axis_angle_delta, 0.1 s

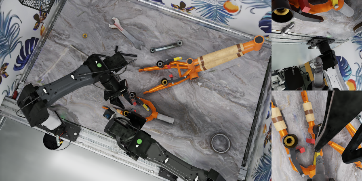R 152 -9 187, 58 22 -78, 81 -23 54, 20. L 188 29 186, -35 -68 -64, 68 -66 32, 35. Camera 15 -73 1181, 23 8 -97, 35 -94 0

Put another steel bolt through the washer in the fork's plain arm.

right position: 0.1 1.0 0.0; rotation: -0.49 0.52 0.70 9.5; gripper: 0.0
left position: 0.2 3.4 1.9; rotation: -0.06 -0.88 0.47 4.1; gripper: 4.0
